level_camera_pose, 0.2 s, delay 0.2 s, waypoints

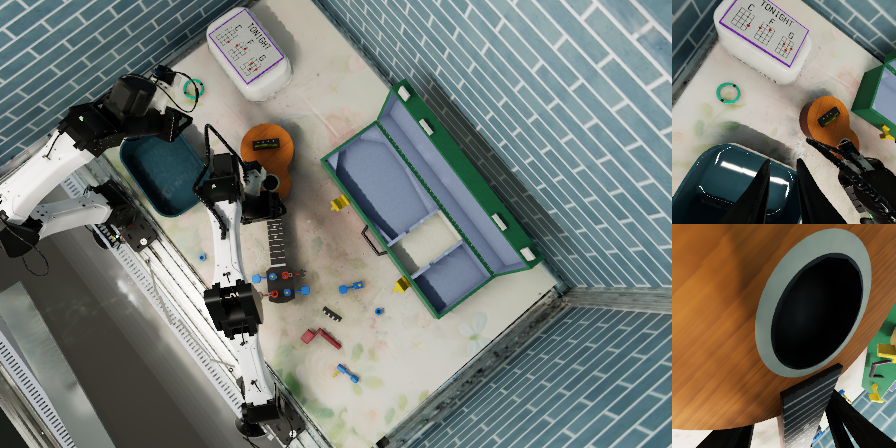R -159 1230 186, 45 89 -2, 89 -44 10, 61. L -346 1075 377, 43 83 35, 87 -27 -42, 28. Camera 1269, 0 99 13, 100 0 0
R460807296545589498589456510061 L414769344543583535587473458028

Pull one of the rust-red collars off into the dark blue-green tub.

R455797297545589498589455510061 L415769337547586520588453496027
